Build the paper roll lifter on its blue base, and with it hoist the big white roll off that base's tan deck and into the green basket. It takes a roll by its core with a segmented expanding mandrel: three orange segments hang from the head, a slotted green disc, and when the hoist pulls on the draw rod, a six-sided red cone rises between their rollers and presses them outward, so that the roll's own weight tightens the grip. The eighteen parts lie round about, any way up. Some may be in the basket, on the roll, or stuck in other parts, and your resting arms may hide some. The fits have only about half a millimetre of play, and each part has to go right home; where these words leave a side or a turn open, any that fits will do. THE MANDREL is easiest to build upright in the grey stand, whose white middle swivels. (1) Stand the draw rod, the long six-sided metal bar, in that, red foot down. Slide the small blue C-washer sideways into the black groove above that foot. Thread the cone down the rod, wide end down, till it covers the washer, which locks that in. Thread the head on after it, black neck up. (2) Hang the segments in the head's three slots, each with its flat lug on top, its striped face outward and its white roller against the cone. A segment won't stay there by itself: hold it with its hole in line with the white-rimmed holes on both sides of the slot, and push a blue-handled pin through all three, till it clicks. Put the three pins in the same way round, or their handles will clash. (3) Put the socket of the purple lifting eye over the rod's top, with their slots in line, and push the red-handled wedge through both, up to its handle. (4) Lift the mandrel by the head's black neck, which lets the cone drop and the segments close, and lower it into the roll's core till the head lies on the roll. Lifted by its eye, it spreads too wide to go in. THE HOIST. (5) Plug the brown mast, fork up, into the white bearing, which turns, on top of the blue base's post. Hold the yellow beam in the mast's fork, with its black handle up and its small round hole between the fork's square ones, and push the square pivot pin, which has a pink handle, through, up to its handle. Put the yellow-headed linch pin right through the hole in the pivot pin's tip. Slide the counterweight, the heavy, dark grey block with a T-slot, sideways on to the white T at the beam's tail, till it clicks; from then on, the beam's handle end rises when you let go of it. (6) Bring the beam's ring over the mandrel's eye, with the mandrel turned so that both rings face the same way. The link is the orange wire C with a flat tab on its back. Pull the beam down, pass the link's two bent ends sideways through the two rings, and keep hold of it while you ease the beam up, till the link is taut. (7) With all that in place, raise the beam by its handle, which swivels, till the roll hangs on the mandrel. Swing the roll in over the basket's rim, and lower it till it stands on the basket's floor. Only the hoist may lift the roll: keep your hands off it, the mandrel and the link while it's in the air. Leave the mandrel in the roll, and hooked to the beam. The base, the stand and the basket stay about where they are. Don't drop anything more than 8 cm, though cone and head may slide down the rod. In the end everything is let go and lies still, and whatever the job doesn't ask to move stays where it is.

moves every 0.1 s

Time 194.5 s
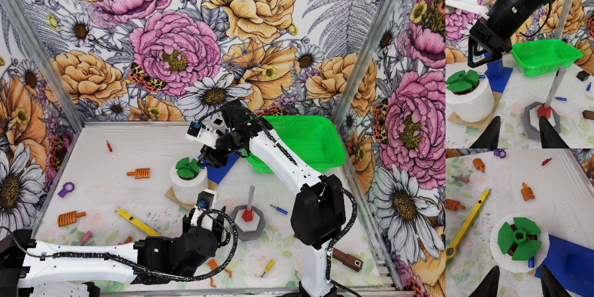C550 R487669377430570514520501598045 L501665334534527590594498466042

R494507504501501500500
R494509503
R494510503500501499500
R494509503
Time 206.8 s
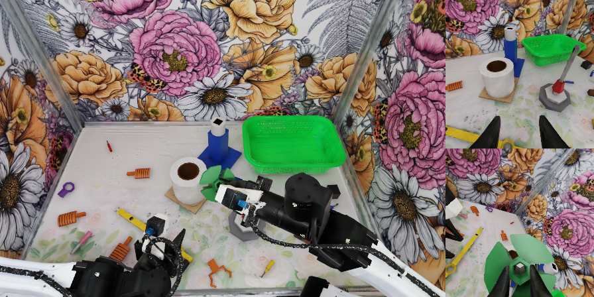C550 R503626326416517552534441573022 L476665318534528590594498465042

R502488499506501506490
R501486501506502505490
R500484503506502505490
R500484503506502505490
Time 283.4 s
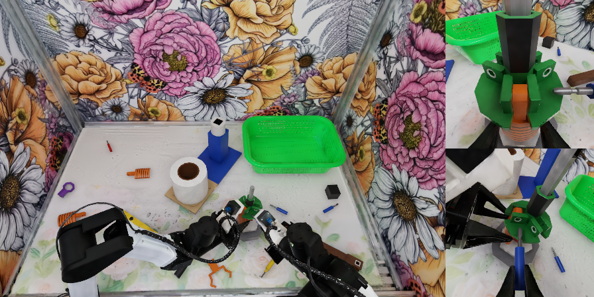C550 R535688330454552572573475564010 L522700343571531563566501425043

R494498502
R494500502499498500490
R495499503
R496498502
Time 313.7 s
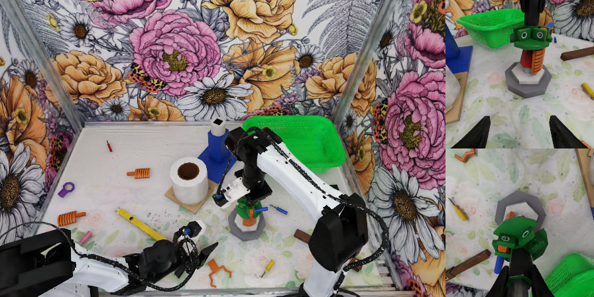C550 R525681347501600500453500588024 L496700327571531563566501425065

R499500498499471501490
R499500498499471501490
R499500498499472501490
R499500498499473501490
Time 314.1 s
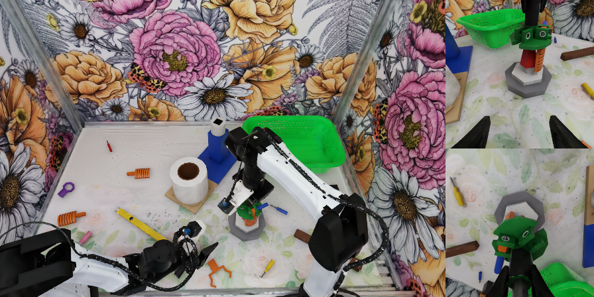C550 R525681347501600500433500574024 L496700327571531563566501425065

R499500498499476501490
R499500498499479501490
R499500498499484501490
R499500498499488501490
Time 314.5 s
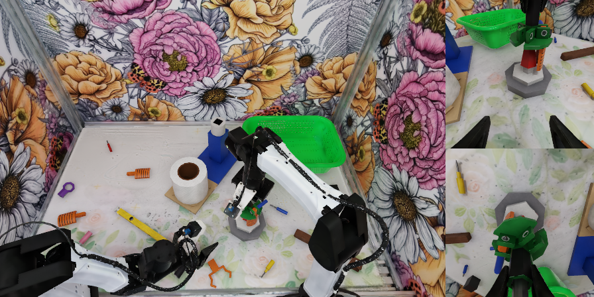C550 R525681347501600501418500558024 L496700327571531563566501425065

R499500498499492501490
R499500498499495501490
R499500498499497501490
R499500498
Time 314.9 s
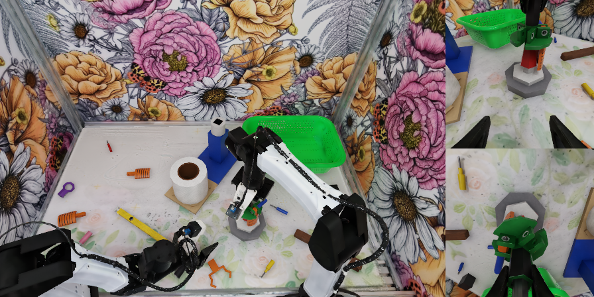C550 R525681347501600501416500554024 L496700327571531563566501425065

R499500498
R499500498
R499500498
R499500498
R499500498499499501526
R499500498499499501526
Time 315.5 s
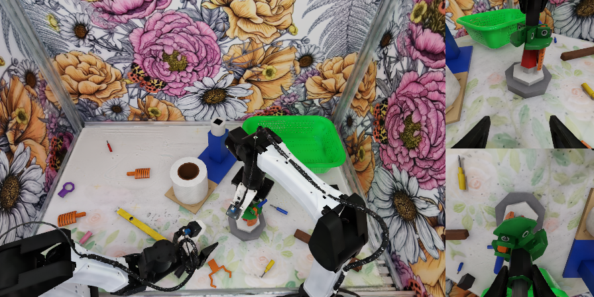C550 R525681347500600500415500553037 L496700327571531563566501425065

R499500498499499501523
R500498498
R501498498
R501498498
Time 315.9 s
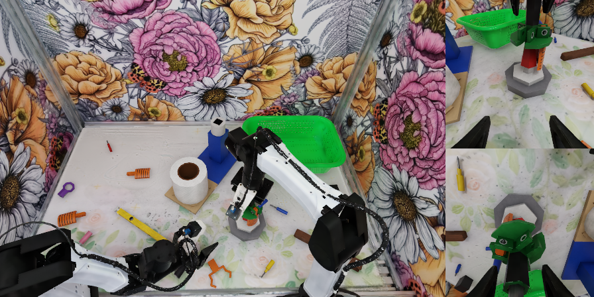C550 R524681347499600500415499553049 L496700327571531563566501425065

R501498499
R501498500
hold
hold
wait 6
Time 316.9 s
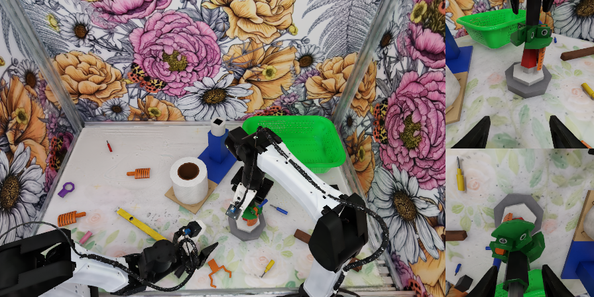C550 R524681347499600500415499553049 L496700327571531563566501425065

hold
R497498493500501500500 L493509505500499509508
R492495486 L487518509499498517508
R491493482 L478520516500497524505
R490492480500502500500 L471517522501495527500
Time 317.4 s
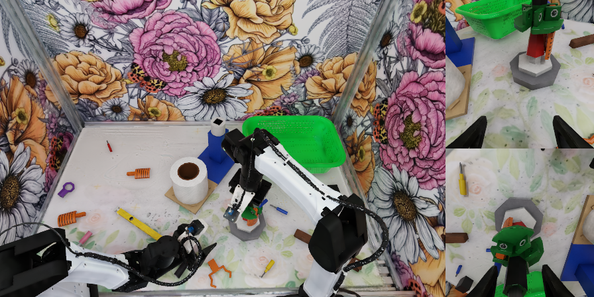C550 R522680345499600500415500552049 L493704330565541564567509426072

R492491480500503500500 L463513525502495529500
R493492480500504500500 L459511524502495531500
R495493485500503500500 L466510516501497525500
R492488487502503502500 L464508514501497524500
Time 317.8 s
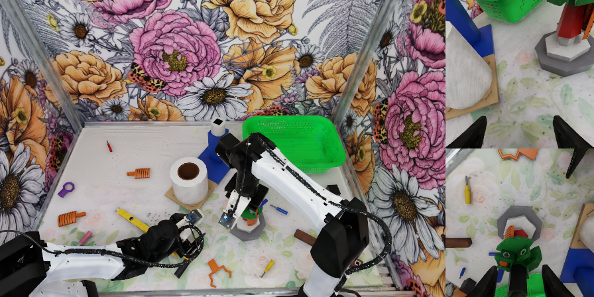C550 R520679340500600499415500553049 L484705338551554567567525430073

R489483488504502503500 L459507515500497525500
R488483490504502504500 L462503515500497522500
R488478490506501505500 L460498514500497522500
R489476491506502506500 L457499511499498524500
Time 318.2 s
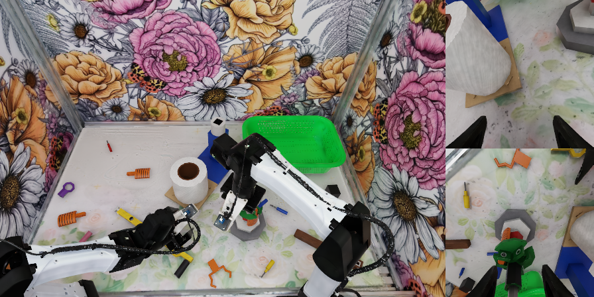C550 R516674338496600503415496552049 L473705343537563568563537432073

R491480492505502505500 L464500507499498520500
R492474495507502507500 L460499505497498520500
R493469498508501509500 L456498504496498522500
R493472499508501508500 L461497504497498518500
